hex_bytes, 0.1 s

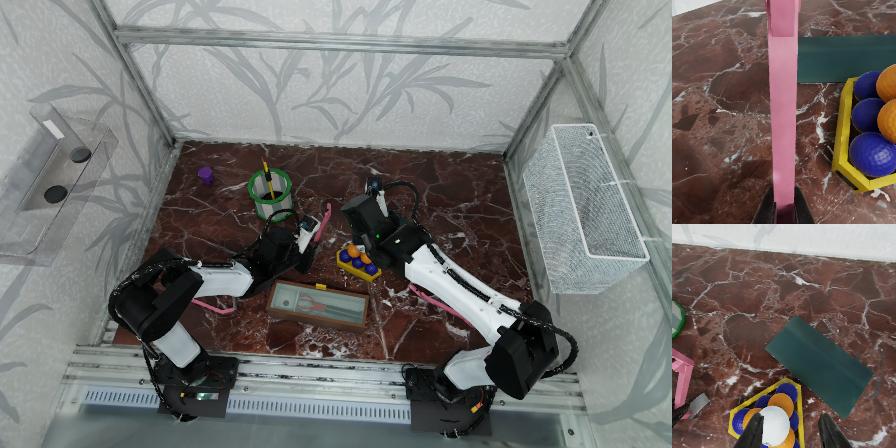R 89 753 465, 3 66 75, 100 -6 1, 31. L -59 900 476, 56 53 64, 75 0 -66, 10. Camera 972, 0 86 51, 100 0 0

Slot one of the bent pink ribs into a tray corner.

7FD7FF803800800800A647FB8127F774A80286FFFF
